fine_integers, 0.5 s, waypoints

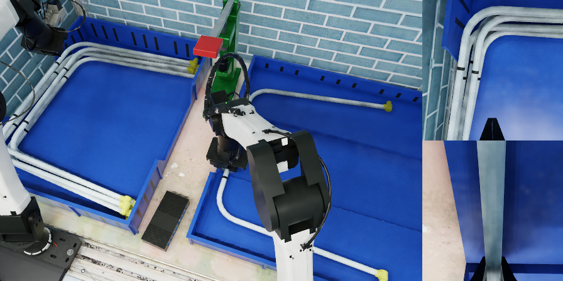R 319 -78 22, -1 0 -100, -1 -100 0, 13. L 462 461 168, 34 15 -93, 18 -98 -9, 0. Camera -63 -160 800, 50 17 -85, 29 -96 -1
31944,-7819,2243,-31373,119,165,1275,46154,46130,16781,-29592,-2379,-5456,0

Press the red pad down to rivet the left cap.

31864,-8024,5917,-31449,157,242,0,43035,35644,22861,-30909,-7511,-7727,0
